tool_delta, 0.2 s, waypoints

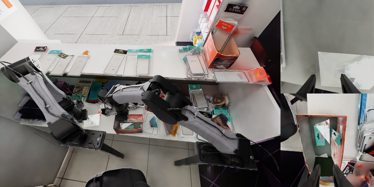R -131 669 262, 2 100 -1, 4 1 100, 24. L -447 795 294, 1 100 -3, 97 -1 24, 45. Camera 474, -5 84 53, 100 6 0

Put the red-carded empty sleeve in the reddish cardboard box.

R500500500500500500501 L506495510501501502501
